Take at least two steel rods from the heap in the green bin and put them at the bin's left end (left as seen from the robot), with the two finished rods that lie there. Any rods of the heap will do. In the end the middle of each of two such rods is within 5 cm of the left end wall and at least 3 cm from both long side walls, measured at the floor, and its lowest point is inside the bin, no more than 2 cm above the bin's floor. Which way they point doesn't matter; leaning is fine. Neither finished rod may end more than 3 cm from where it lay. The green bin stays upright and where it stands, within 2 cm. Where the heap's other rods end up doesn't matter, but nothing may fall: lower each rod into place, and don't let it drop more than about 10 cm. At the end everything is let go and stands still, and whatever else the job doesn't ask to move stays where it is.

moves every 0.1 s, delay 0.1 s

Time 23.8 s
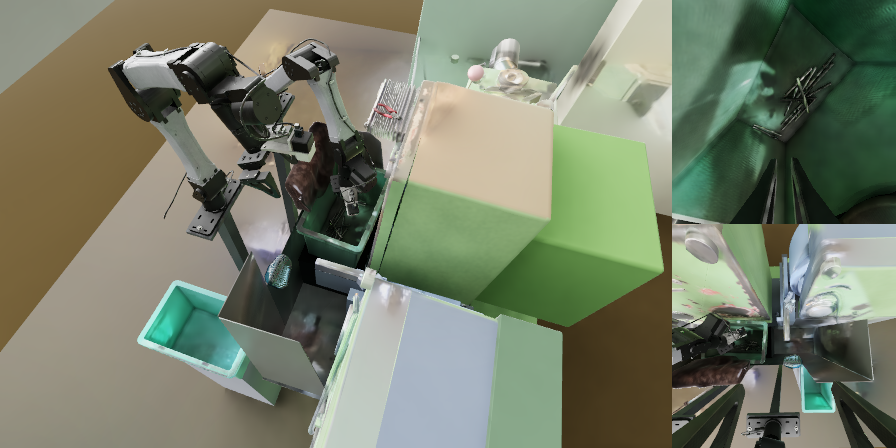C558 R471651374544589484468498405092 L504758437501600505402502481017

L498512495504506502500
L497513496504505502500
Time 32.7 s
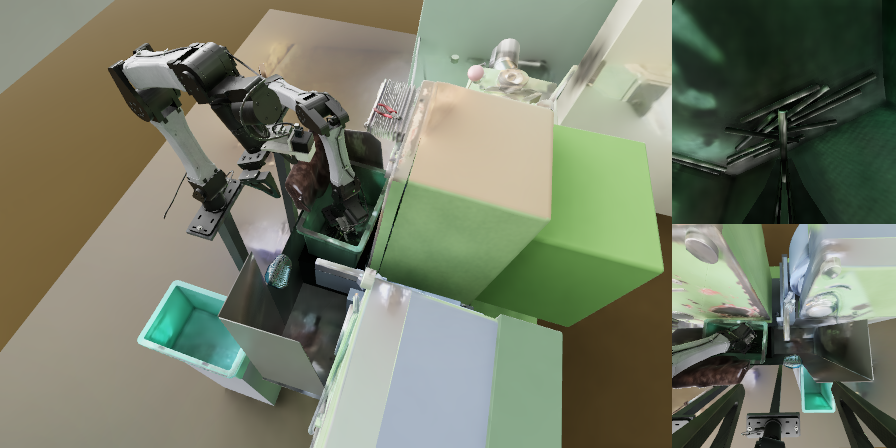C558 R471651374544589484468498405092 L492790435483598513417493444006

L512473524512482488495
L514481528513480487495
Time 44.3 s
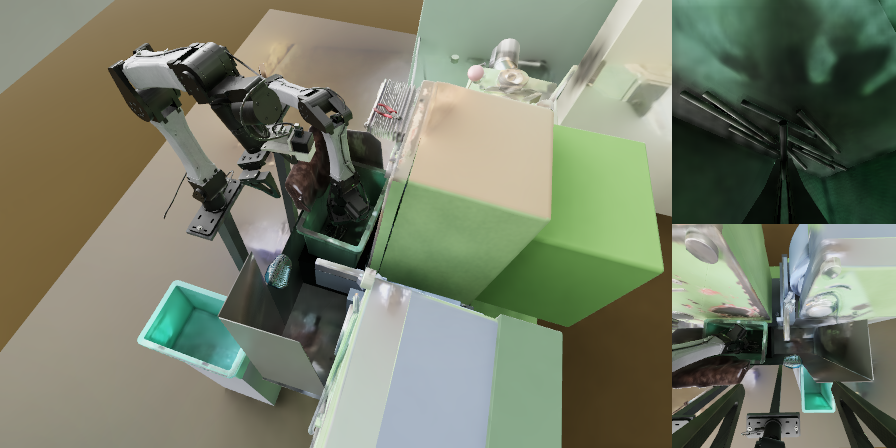C558 R471651374544589484468498405092 L494792434483599500527505404006

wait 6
L506491505501505498495
L512481509501511494495
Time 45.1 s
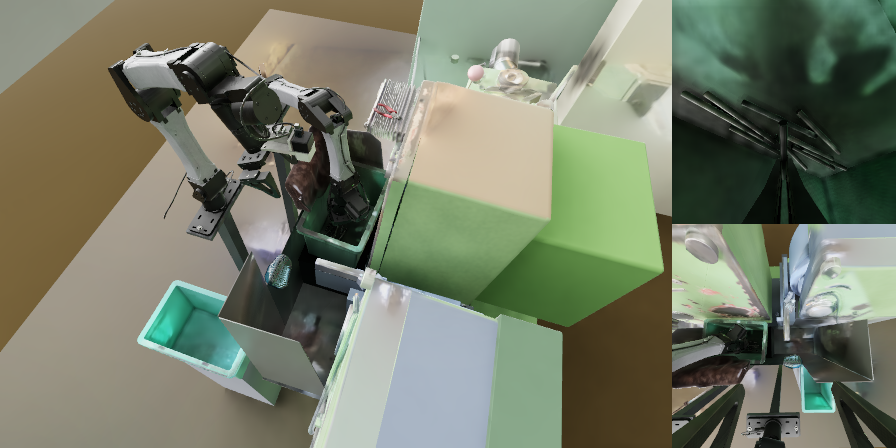C558 R471651374544589484468498405092 L494792434483599501527505404006

L515476519503517492495
L516475526505521491495
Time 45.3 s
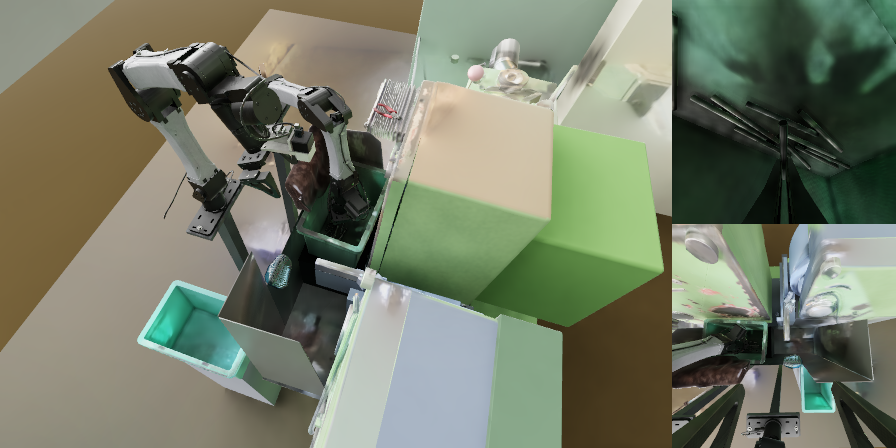C558 R471651374544589484468498405092 L495789436486599503519506402006

L518484531506523491495
L516494537508524492495
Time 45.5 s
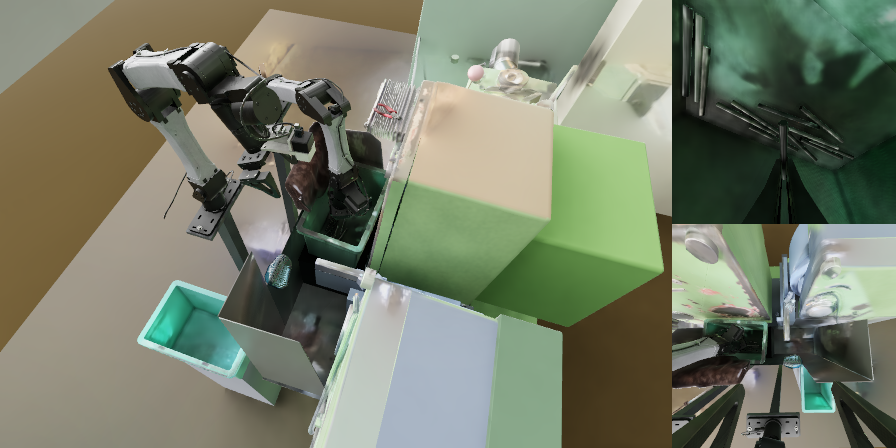C558 R471651374544589484468498405092 L496786439490599505511506401006

L515506540509525494495
L516512537509525494495
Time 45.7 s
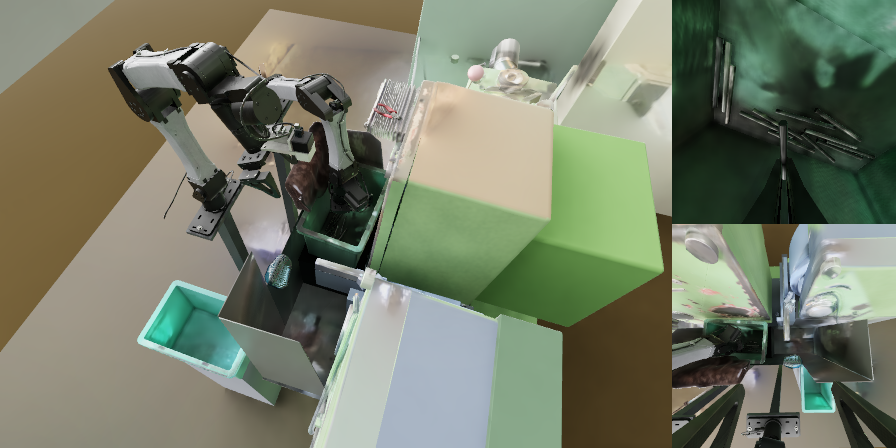C558 R471651374544589484468498405092 L497786447493599513497513401006

L520517532507525493495
L519522530506524494495
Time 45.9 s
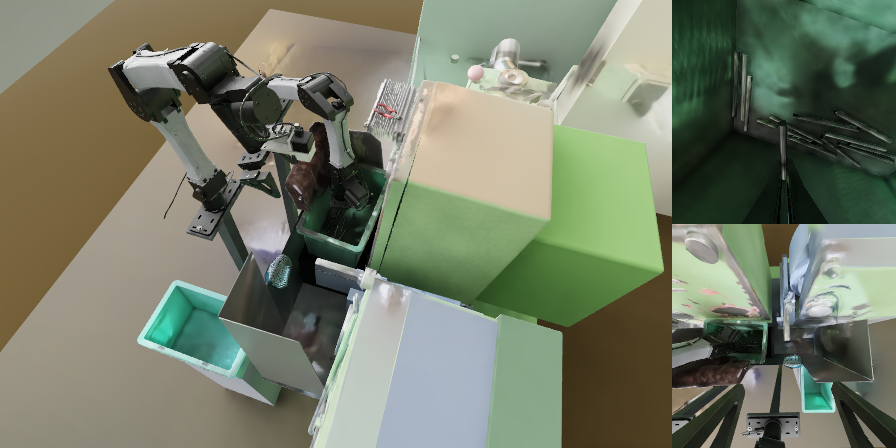C558 R471651374544589484468498405092 L499786450496599516488516402006

L514524527506520496495
L511526526506516497495
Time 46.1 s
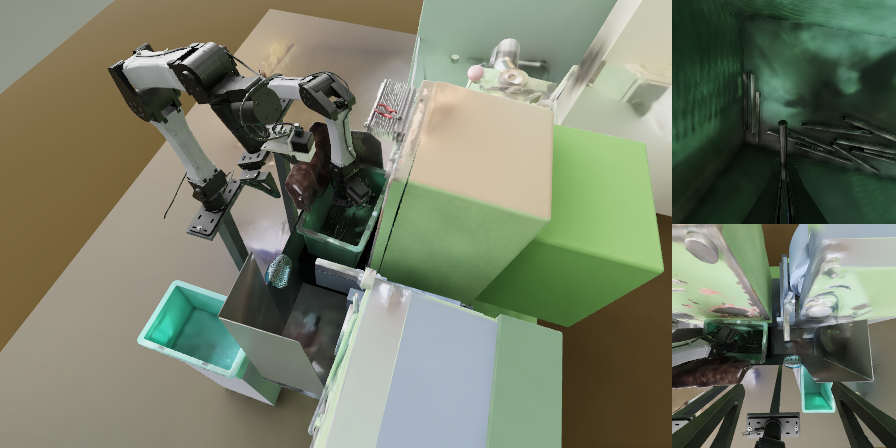C558 R471651374544589484468498405092 L503787453503598519476519405006

L508526524506514497495
L508524521505512497495
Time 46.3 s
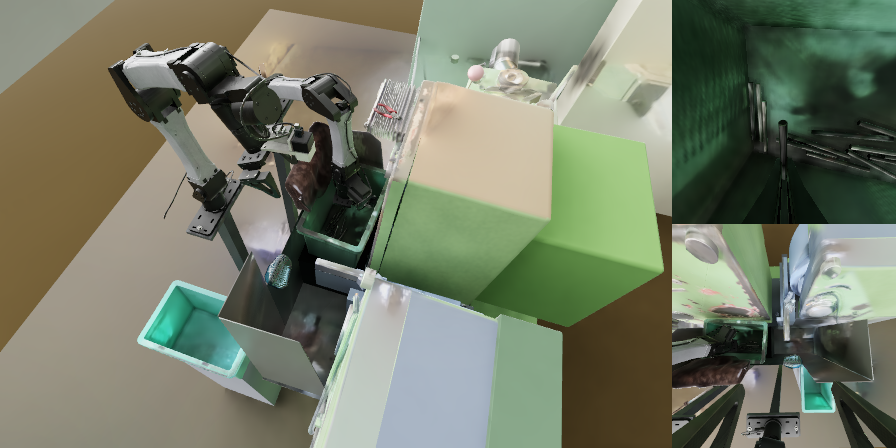C558 R471651374544589484468498405092 L504789455504598521471521407006

L507521518504509498495
L504521515503506499495
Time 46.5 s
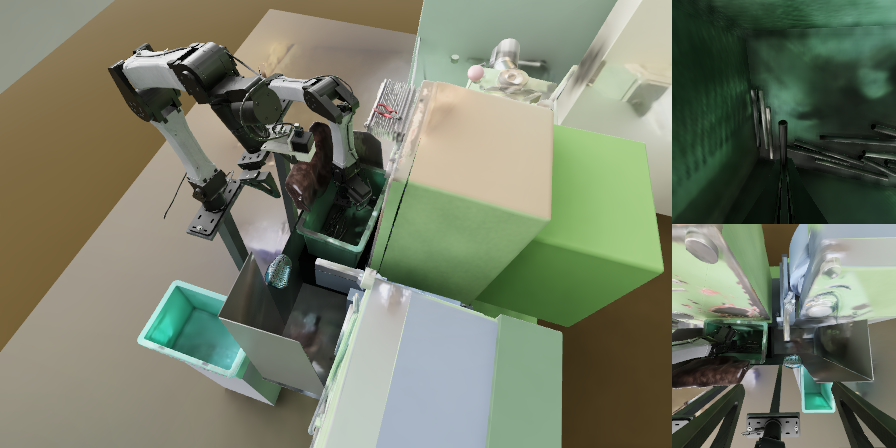C558 R471651374544589484468498405092 L506791457507597522465523409006

L502521512502503499495
L500523509
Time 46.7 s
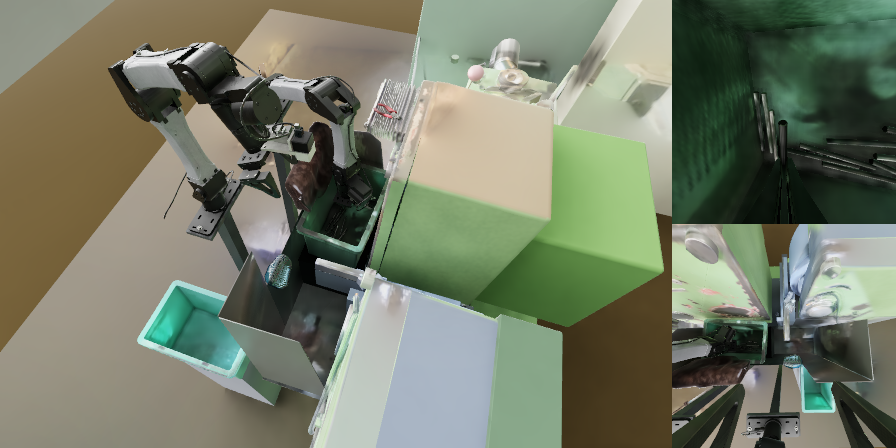C558 R471651374544589484468498405092 L506792459507597523463524410006

L501521506
L503520505
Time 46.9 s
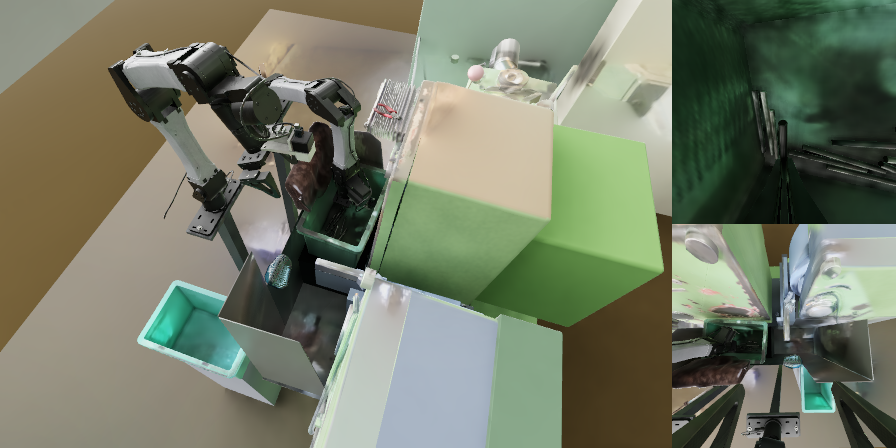C558 R471651374544589484468498405092 L505793460507597524462525411006

L504519504
L503517503
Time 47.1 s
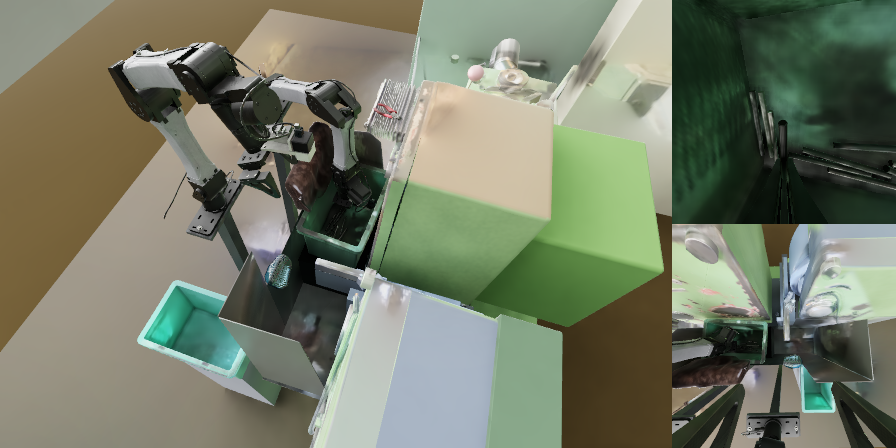C558 R471651374544589484468498405092 L506795459507597524461525411006

L502516505
L502514505
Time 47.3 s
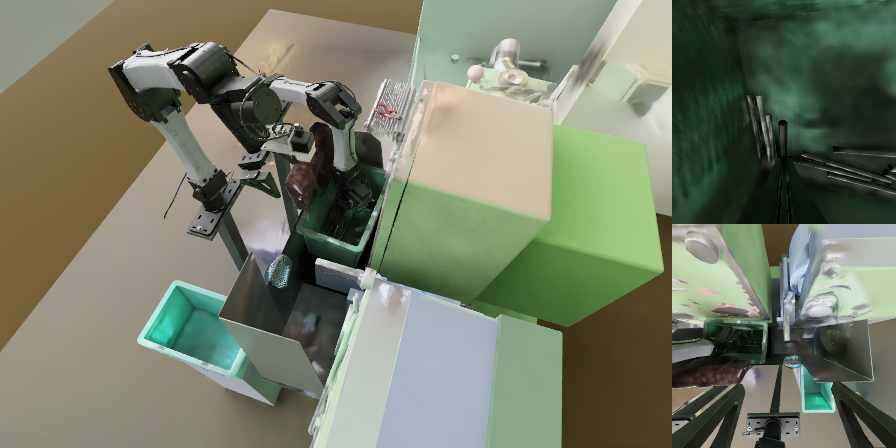C558 R471651374544589484468498405092 L506795459507597524461525411006

L502514505
L502514505
L501514505
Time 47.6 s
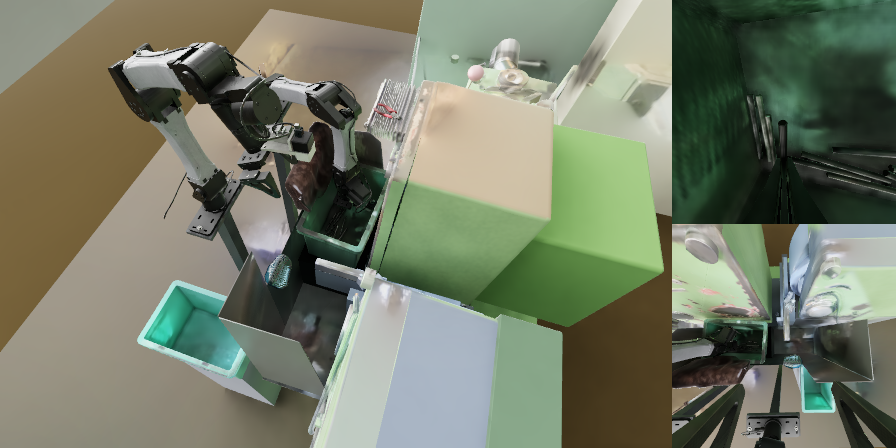C558 R471651374544589484468498405092 L506795459508597524461525411006

L500511506
L501506504
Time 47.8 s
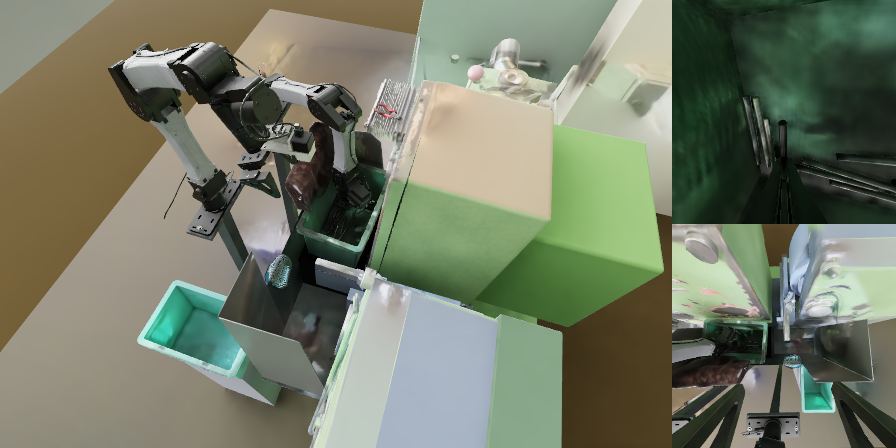C558 R471651374544589484468498405092 L506798460508597524462525411006

L503502500
L503501500
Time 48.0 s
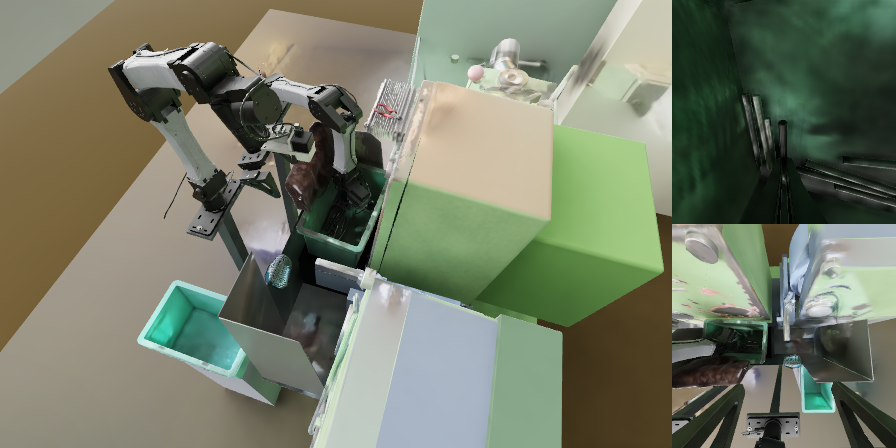C558 R471651374544589484468498405092 L506798461507597524462525411006

L503501500
L502501500
hold
L501501500500500499514
L501501500500500499509
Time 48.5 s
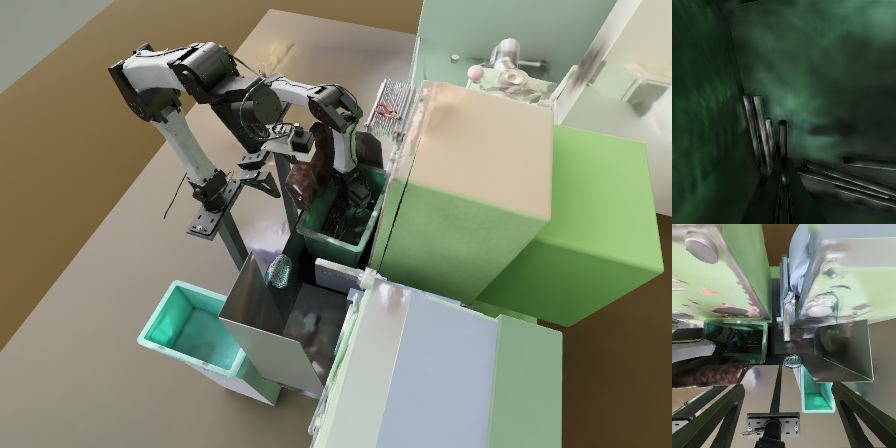C558 R471651374544589484468498405092 L506798461508597524462525411007

L500501500500500500506
L497499500
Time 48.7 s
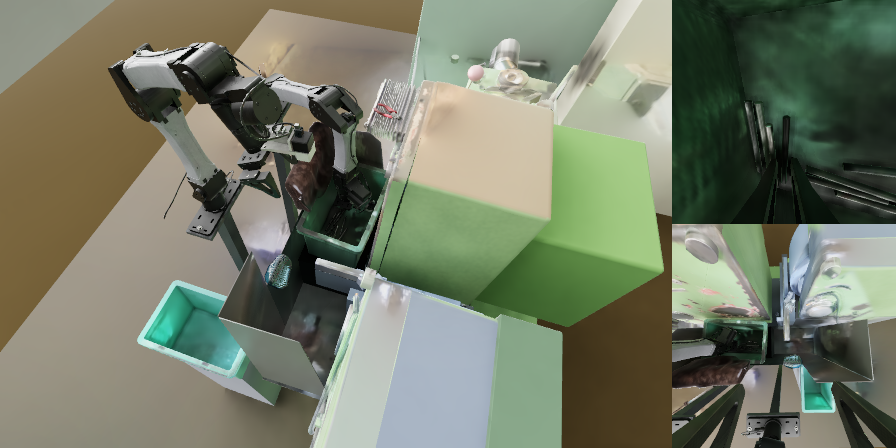C558 R471651374544589484468498405092 L507799460510597524463525411015

L497499500
L497499500
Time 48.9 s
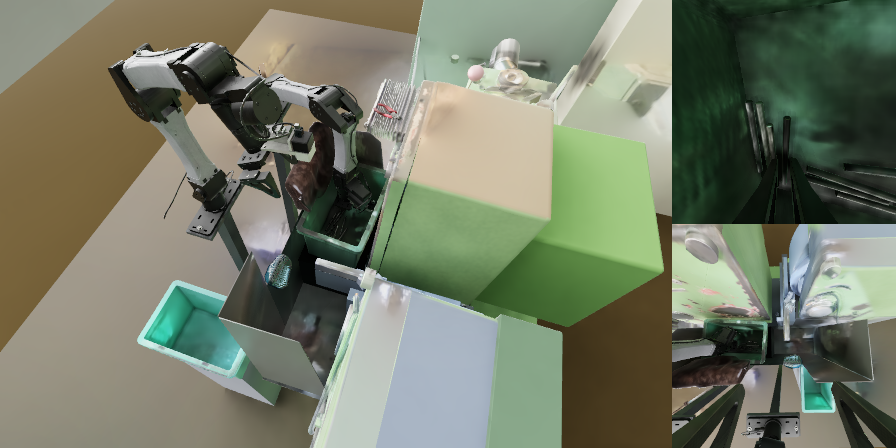C558 R471651374544589484468498405092 L507799460510597524463526411015

L497499500
L499495498499500501500
L501491496
L501485496
L501479496
L497472491499502500500
L493466486500503499500
L493453472499507497500
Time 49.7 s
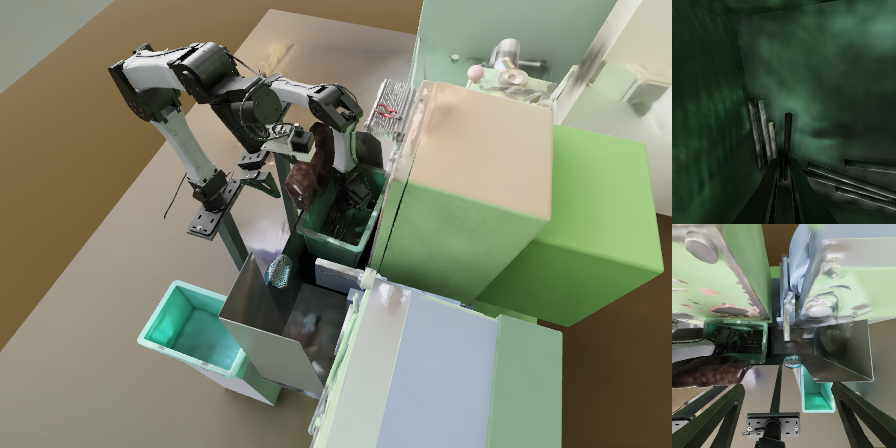C558 R471651374544589484468498405092 L506797461509597524462526411015

L494443459498510495500
L496437452498514494500
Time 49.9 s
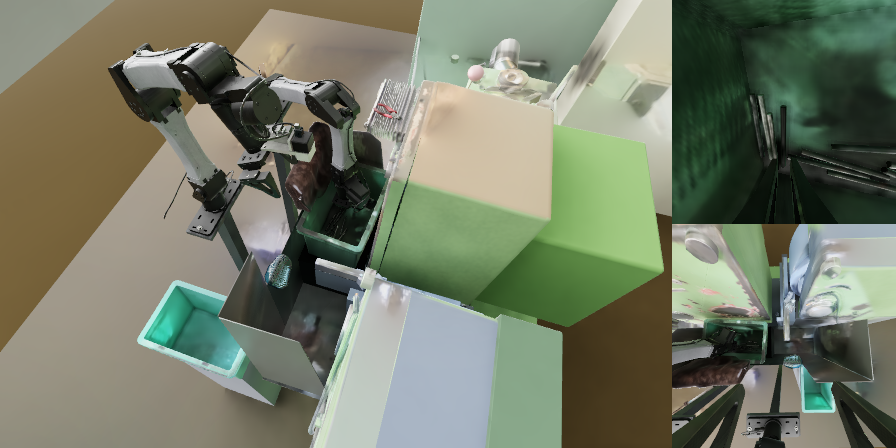C558 R471651374544589484468498405092 L506792457511597523459526412015

L498436451498516494500
L498441459499518497500
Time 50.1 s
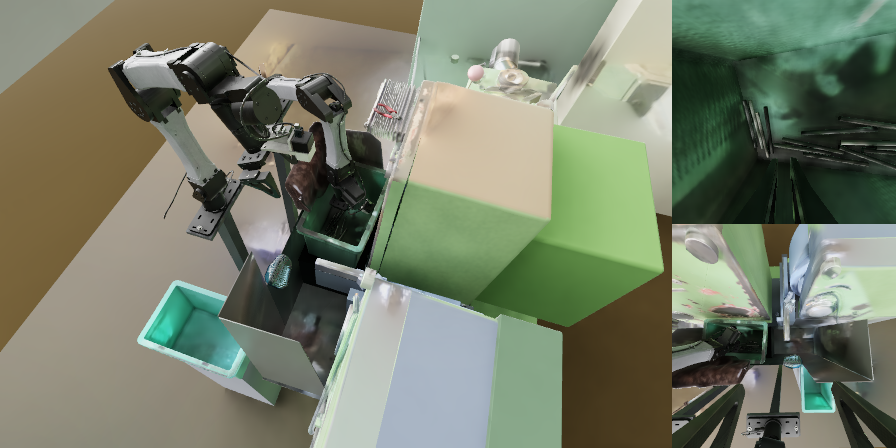C558 R471651374544589484468498405092 L505782446518597518452525416015

L498445464500521499500
L498448468500524502500
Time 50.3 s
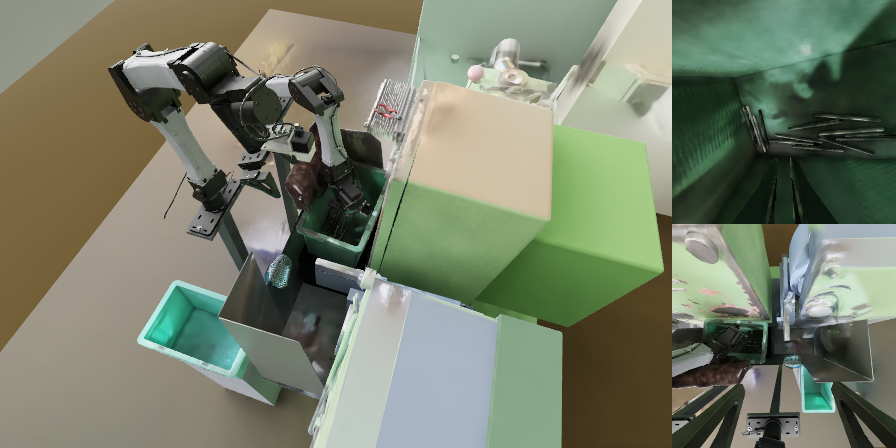C558 R471651374544589484468498405092 L505778443519597517447525419015

L497448470499526503500
L495449472499527505540
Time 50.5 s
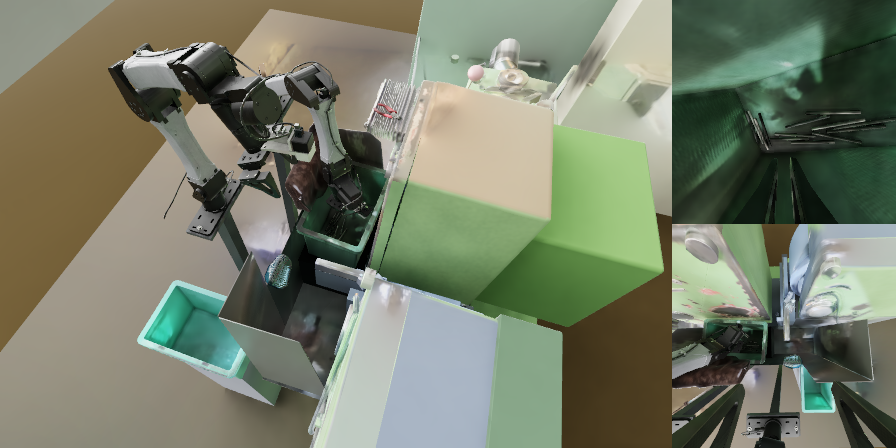C558 R471651374544589484468498405092 L505772439521597515438525426015

L492450472498527507540
L490451470498528509527
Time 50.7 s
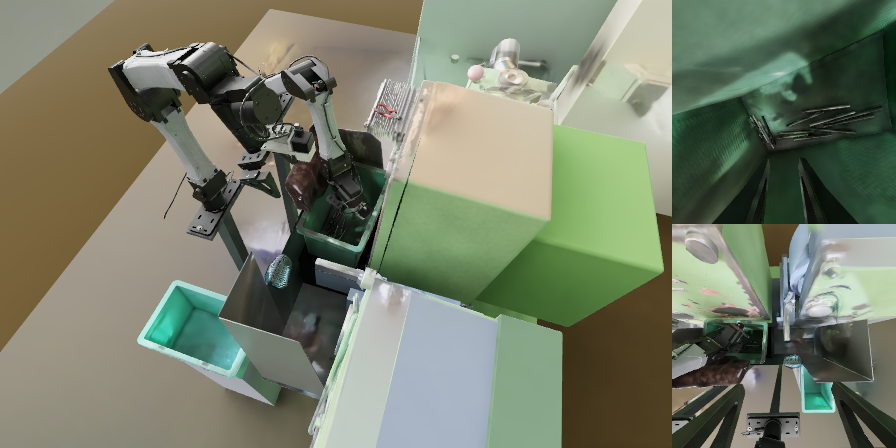C558 R471651374544589484468498405092 L506767436521597514429525434043

L489451469498528510507
L490452469498527510500
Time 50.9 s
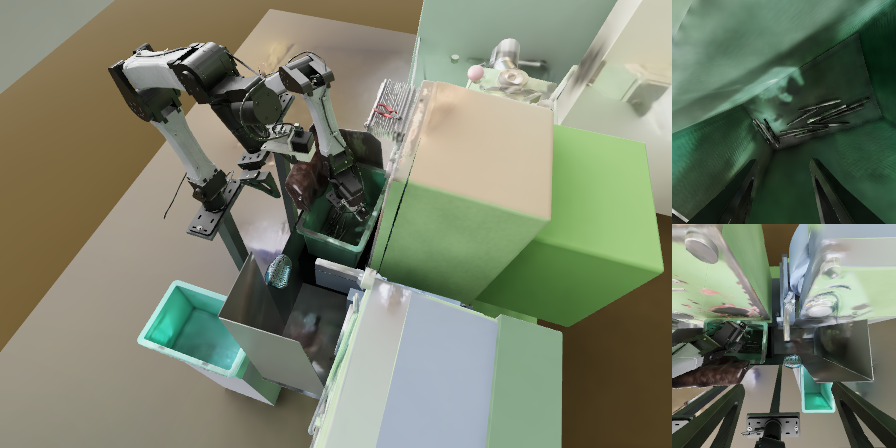C558 R471651374544589484468498405092 L506761432519597512419523446059

L490453470498526510500
L490457473498522509500
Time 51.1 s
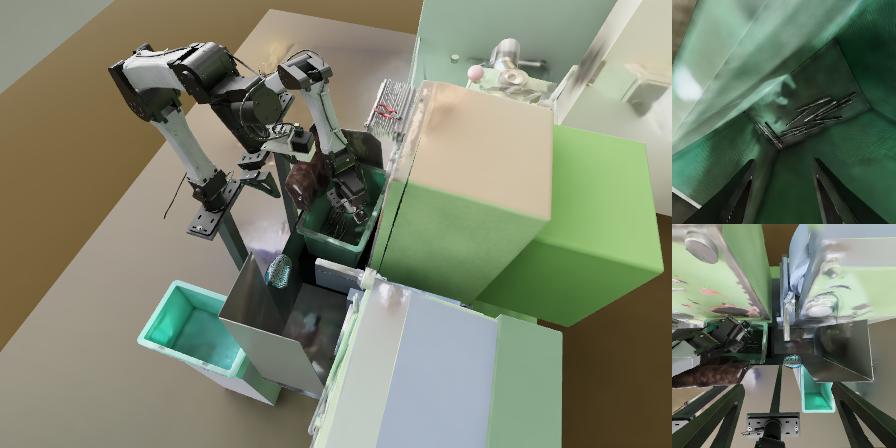C558 R471651374544589484468498405092 L507758429518598511414521453059

L489460477498519508500
L487468483497513506500
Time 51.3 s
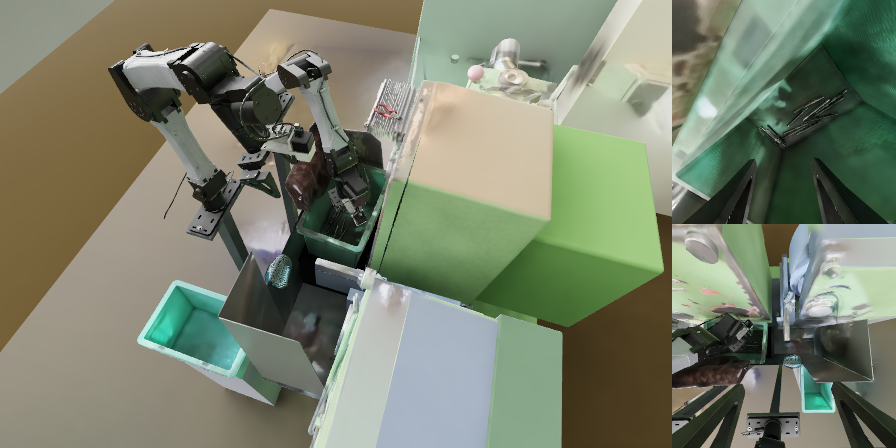C558 R471651374544589484468498405092 L507754426516598509409518462059

L487474488497509505500
L487478490496505504500
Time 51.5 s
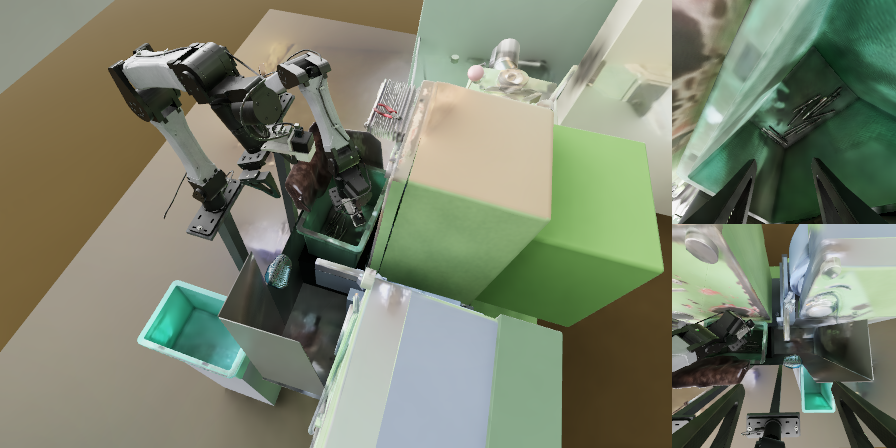C558 R471651374544589484468498405092 L507753425515598510407517467059

L489478489496504503500
L491478487495503503500
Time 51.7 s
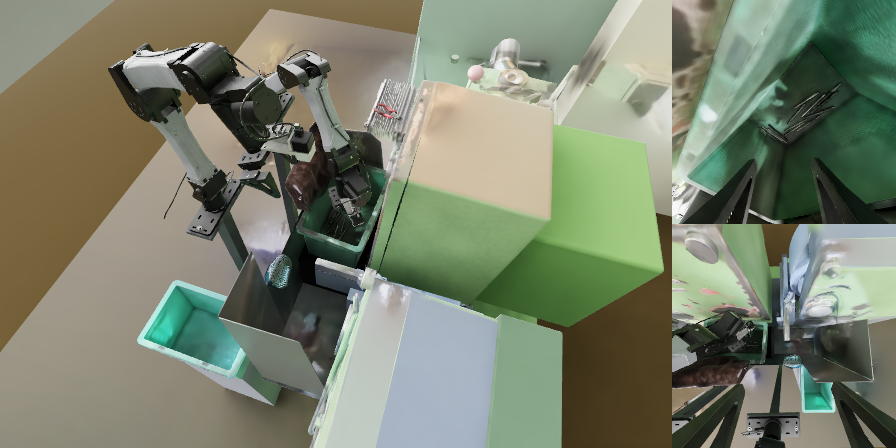C558 R471651374544589484468498405092 L506753426514599510406516468059

L491477487495503502500
L493479487495502501500
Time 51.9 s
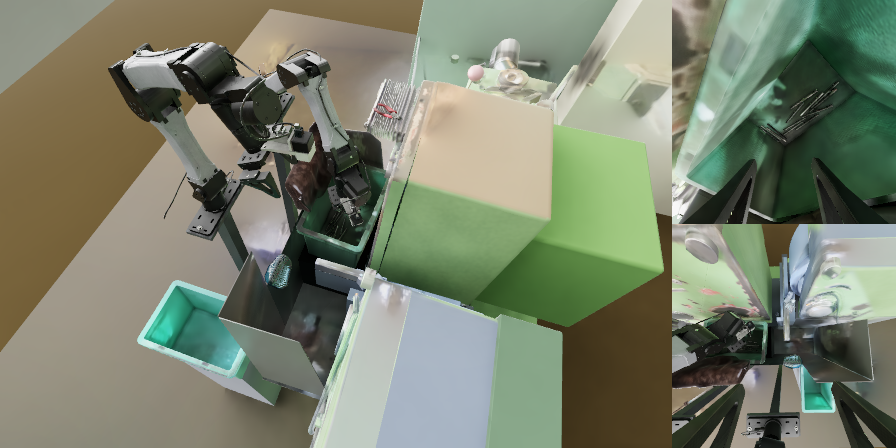C558 R471651374544589484468498405092 L505751425512599510406514470059

L497484490495501500500
L499493495
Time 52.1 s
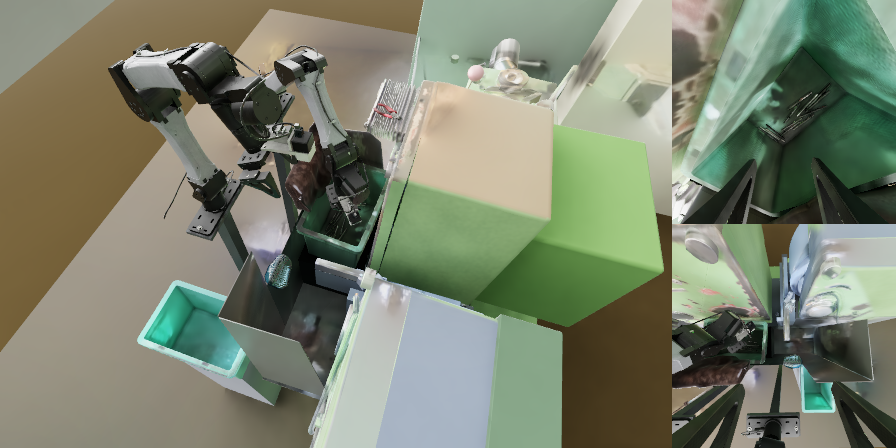C558 R471651374544589484468498405092 L504748423512599507405514470059

hold
L500504502
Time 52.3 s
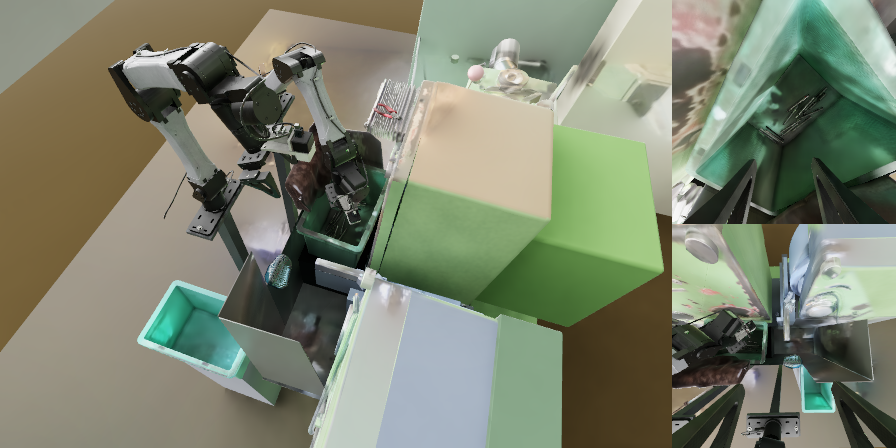C558 R471651374544589484468498405092 L504746422512599505405513470059

L501504502
L501503502
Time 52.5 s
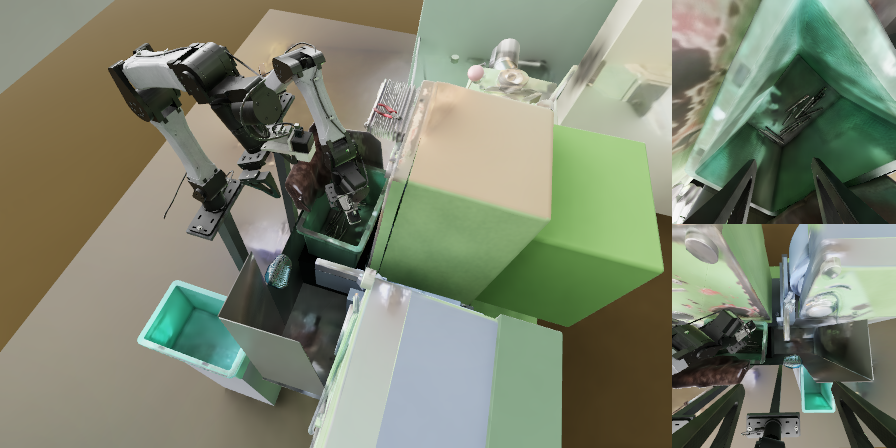C558 R471651374544589484468498405092 L504746422512599505405513470059

L501503502
L501503502
